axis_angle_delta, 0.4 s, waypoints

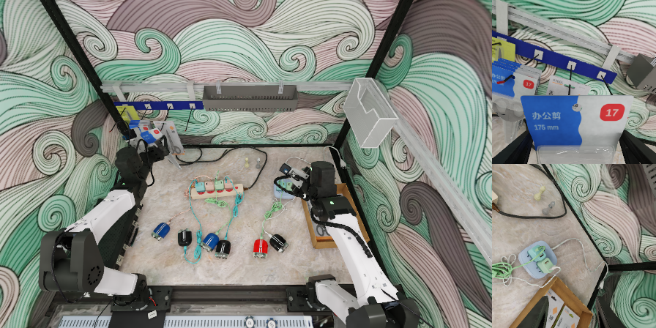R 351 -261 258, 83 11 -55, 51 -56 65, 46. L 483 294 314, 100 -1 -6, 1 -95 32, 84. Camera -108 -69 883, 64 1 -77, 0 -100 -1

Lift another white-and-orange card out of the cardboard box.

right position: -2.6 -7.4 -3.9; rotation: 0.28 0.75 -0.61 32.1; gripper: 4.6
left position: 1.3 8.4 -4.8; rotation: 0.99 -0.10 -0.05 18.4; gripper: 7.9
